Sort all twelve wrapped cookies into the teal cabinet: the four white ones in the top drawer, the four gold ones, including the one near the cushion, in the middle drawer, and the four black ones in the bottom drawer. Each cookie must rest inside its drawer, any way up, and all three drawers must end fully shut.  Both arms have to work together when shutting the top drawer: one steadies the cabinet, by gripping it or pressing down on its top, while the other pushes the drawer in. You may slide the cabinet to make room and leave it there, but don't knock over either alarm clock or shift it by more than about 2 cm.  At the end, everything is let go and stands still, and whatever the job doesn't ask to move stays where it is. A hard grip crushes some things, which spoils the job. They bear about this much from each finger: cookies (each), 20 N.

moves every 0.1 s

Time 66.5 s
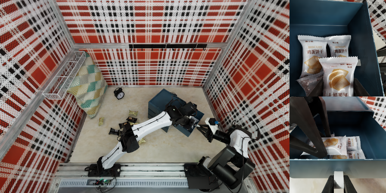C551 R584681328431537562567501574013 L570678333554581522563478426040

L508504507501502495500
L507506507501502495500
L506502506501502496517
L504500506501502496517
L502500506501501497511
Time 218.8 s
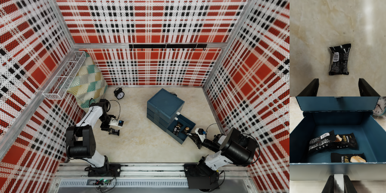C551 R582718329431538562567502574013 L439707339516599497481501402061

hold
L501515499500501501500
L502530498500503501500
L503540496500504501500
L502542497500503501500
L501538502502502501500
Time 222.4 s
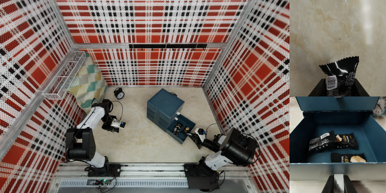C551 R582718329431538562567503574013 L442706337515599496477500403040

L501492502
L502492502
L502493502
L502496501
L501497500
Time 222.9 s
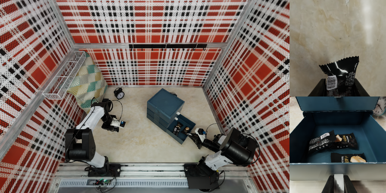C551 R582718329431538562567503574013 L442704337515599497478500403040

hold
hold
hold
hold
hold
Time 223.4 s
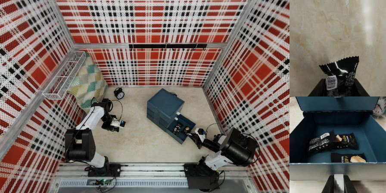C551 R582718329431538562567503574013 L442704337516599497478500402040

hold
L514499495500497499500
L528498490500494498500
L539498485499491497500
L542501481498488497500
L541504481497486497500
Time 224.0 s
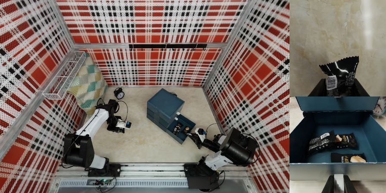C551 R582718329431538562567503574013 L454701333518598499482502402040

L540505483497485497500
L541505485498484496500
L541505487498483496500
L542504488498483496500
L542504490498483496500
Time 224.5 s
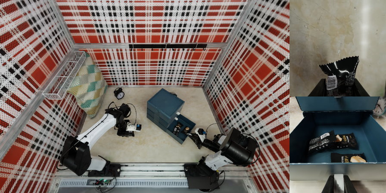C551 R582718329431538562567503574013 L472700325522597499494500400040

L543504491498483496500
L543504492499483496500
L544503495499483496500
L545503498500483496500
L546503501500483496500
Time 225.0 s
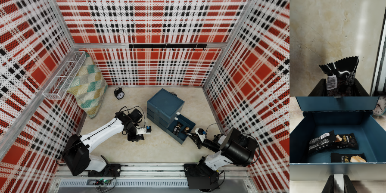C551 R582718329431538562567503574013 L488700317526597498507496400040

L548502505501483496500
L549501507502482496500
L549501509503483496500
L550501510503483496500
L550501511503483496500
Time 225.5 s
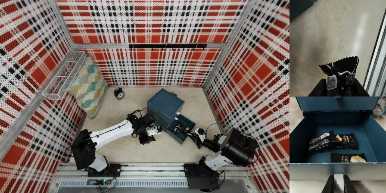C551 R582718329431538562567503574013 L506699314530595500522493403040

L550501511503483496500
L551501512503484496500
L551501512503484496500
L551502512503484496500
L551503512503484496500
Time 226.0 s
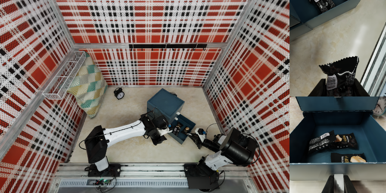C551 R582718329431538562567503574013 L524697314533594503536491407040

L551503512503485496500
L551503513504485496500
L550504518504485496500
L549506523503484496500
L547507526503484496500
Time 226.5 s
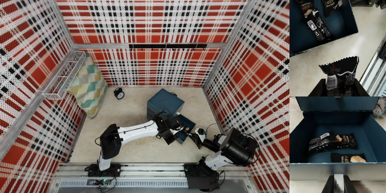C551 R582718329431538562567503574013 L543696316537593508548488413040

L544510531503485497500
L540512534503485497500
L538513535502486498500
L535517536502486499500
L534520537502486499500
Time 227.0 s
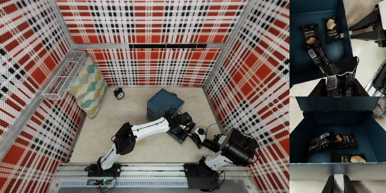C551 R582718329431538562567503574013 L561697324541591512559485421040

L529524538501487500500
L517535531500490503500
L507543523499493506500
L500546515498496508500
L501542512498497507500
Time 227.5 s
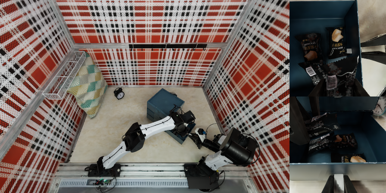C551 R582718329431538562567503574013 L567706331536592512565484426040

L502532512500498505500
L501527511500498503500
L501524511501498502500
L502525511
L502526511501498502500
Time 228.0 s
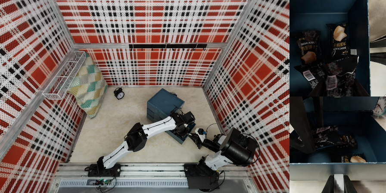C551 R582718329431538562567503574013 L566710331534594510566484426040

L502529511501499502500
L502530511502498502500
L502528511502498501500
L503525511503498501500
L502525511503499501500
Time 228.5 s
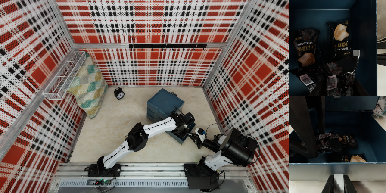C551 R582718329431538562567503574013 L567713331533594509566484426040

L502524511503498501500
L501525510502498501518
L500524510502498502518
L500523510502498502511
L500522510502498502500
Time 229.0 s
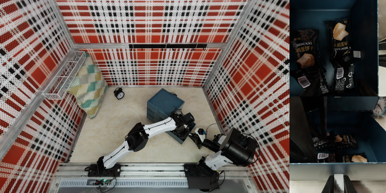C551 R582718329431538562567503574013 L567714331533594510566484426057

L501522510502498502500
L500522510502498502500
L500519509502499502500
L500512507
L499506505
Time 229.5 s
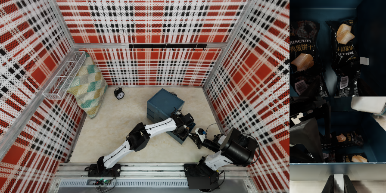C551 R582718329431538562567503574013 L568718333533594510567485427057

L499504503
L498503501
L498501500
hold
hold
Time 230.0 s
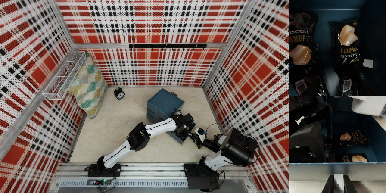C551 R582718329431538562567503574013 L567719334532594511567486427057

hold
L499485499502500498505
L499470499503499497505
L499462499504499496500
R501500501502500499539 L495449495505499494505
R501501501502500499539 L493436491506499492505
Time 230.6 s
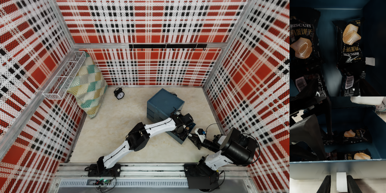C551 R580720326429540559567512573037 L565717333531594513568488427064

R503498504506499497528 L495433490506499491500
R512491516515499491500 L491440485506499490506
R514490518517499491500 L482455477504499492506
R513491517516499491500 L474468468502500495500
R504490529515501492500 L479468468503500493506
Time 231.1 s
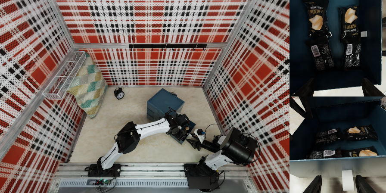C551 R581720327430541558567510574051 L554707327531594516568489427072

R494489538513503494500 L483466471504499491506
R485488544510506497500 L483466473504499491500
R491490540506508500500 L489467481503499491500
R492490543505510501500 L488467481503499491506
R488489544505510500500 L483469478503499492506
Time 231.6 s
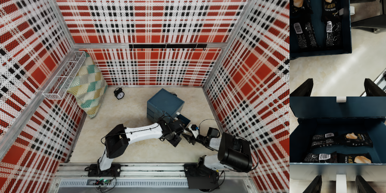C551 R572719337430539560566504575051 L544703318533593517567489427080

R480490545506509500500 L476470472502499493500
R489489536506510500500 L486470478502499492500
R493490532506509500500 L486467480502499492506
R494491526506508499500 L485469480502498493506
R488495522504504499500 L479472477502498494500
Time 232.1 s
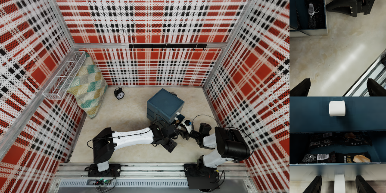C551 R565719344431540561568505573051 L536699310534592518567489427087

R490495520505503499500 L482473479501499494500
R491493523506504499500 L485476484501499495500
R491492523506504499500 L489480489501499496500
R491491523506503499500 L491484490501499497500
R496489521507503499500 L494485491500499497500
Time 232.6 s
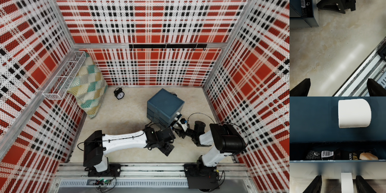C551 R558721348430542558566507575051 L530695305536591518567488427087

R498490519507503499500 L496485493500499497500
R497491518507503500500 L498485495500499496500
R496491517507503500500 L498485495501499496500
R497491516507503500500 L499485495501500496500
R498489516507503500500 L499484496501500496500
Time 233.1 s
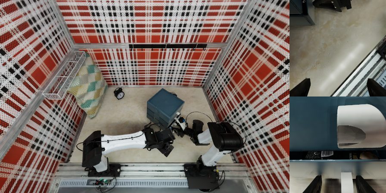C551 R556721350430543558566507575051 L529694304537591519568488427087

R496489517507502500500 L500486496501500496500
R496489517507502500500 L500491498
R498490515507502500500 L500497499
R500491513507503500500
R501491512507503500500
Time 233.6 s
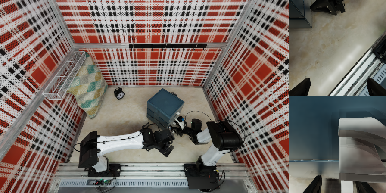C551 R554721351430542557565507575051 L529691303539590519567486427087

R501491512507503500500
R502491511507503500500
R502491511507503500500
R501491509506502500500
R501491507506501500500
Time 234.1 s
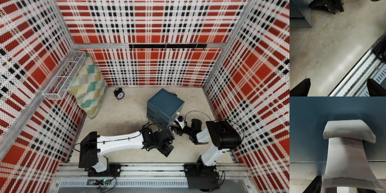C551 R555721352431542560567505574051 L529691303539590519567486427087

R500491506505500500500
R499492504504499500500
R499494503503499500500
R499494502503499500500
R499495502
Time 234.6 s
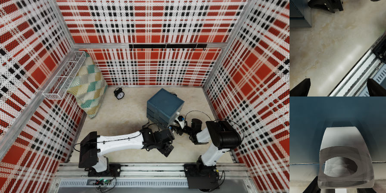C551 R555720354432541561568503573051 L529691303539590519567486427087

R499495502
R499496501
R499497501
R499497501
R499497501
R499497500
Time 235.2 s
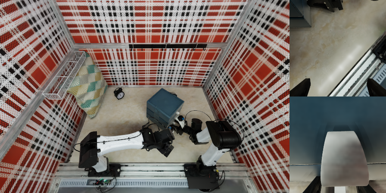C551 R555720354432540562568502573051 L529691303539590519567486427087

R499498500
hold
R499501498
R499502498
R499502498
R499502498
R509498489499500500516
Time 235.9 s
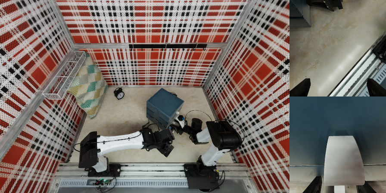C551 R555718354432539562567501574055 L529691303539590519567486427087

R517494483499500500516
R519495480498500500509
R524493474494501500520
R525493466489500500520
R520499468487501500512
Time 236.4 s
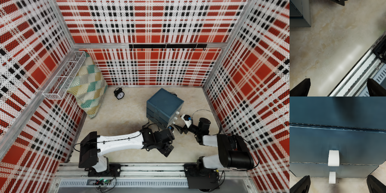C551 R563704352432531566567491573086 L529691303539590519567486427087

R511511472486500501500
R502528478482499502500
R502531484482501502500
R503525488486502501500
R504522491488502501500
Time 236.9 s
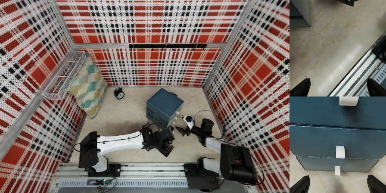C551 R563705347430534563565495575087 L529691303539590519567486427087

R504520492489502501500
R504517493491502501500
R502511495494502501500
R501506496497501500500
R501505497
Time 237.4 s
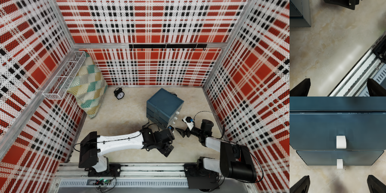C551 R564708346430538561566502575087 L529691303539590519567486427087

R501504498
R501502499
hold
hold
hold
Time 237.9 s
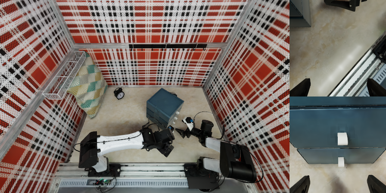C551 R564709345431539561567503575087 L529691303539590519567486427087

hold
hold
hold
hold
hold
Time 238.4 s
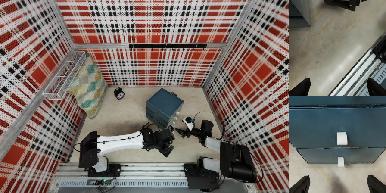C551 R564709345431539561567502574087 L529691303539590519567486427087

hold
hold
hold
hold
hold
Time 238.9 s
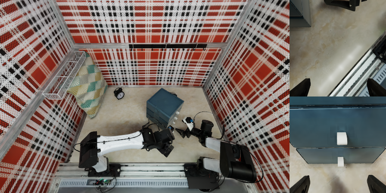C551 R564709345431539561567502574087 L529691303539590519567486427087

done
